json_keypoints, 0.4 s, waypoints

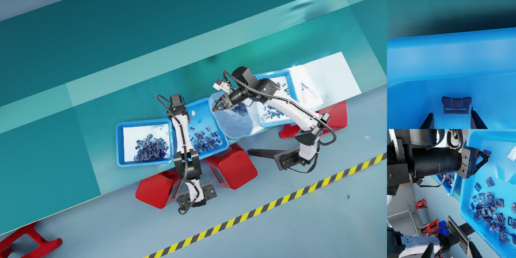R 400 66 226, -8 85 -52, 3 -52 -85, 31. L 440 241 23, 0 0 -100, -7 -100 0, 33. Camera 278 230 971, 10 -4 -99, -36 -93 0
{"right": {"points": [410.4, -35.5, 289.2, 399.6, 79.6, 248.2, 401.1, 53.0, 204.8]}, "left": {"points": [440.4, 240.8, 143.3, 438.2, 214.5, 23.3, 441.8, 267.6, 23.3]}}

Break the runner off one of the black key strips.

{"right": {"points": [410.4, -35.5, 289.2, 399.6, 79.2, 247.6, 401.0, 53.3, 205.3]}, "left": {"points": [440.5, 239.8, 135.1, 435.4, 212.9, 15.3, 439.5, 265.9, 15.0]}}
